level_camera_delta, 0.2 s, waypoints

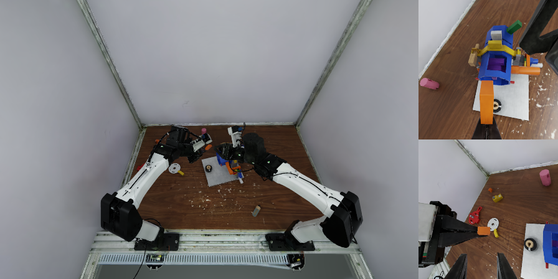R 34 612 456, -73 38 57, 66 62 43, 33. L -40 660 480, 65 63 42, 39 20 -90, 4. Camera 910, -1 77 64, 100 2 0

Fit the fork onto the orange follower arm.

R500500500500500500501 L501497501501501500496
